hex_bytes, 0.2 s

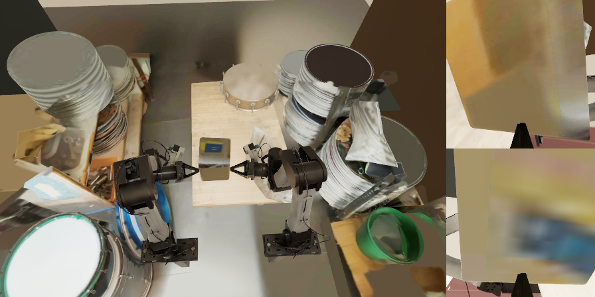R 36 888 439, -99 10 9, 11 98 18, 0. L -116 887 432, 94 28 22, 32 -93 -18, 0. Camera 964, 0 85 52, 100 1 0

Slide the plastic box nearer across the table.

7FE81B7D77F781B824FFF8197DC7D182082F7FEFFF
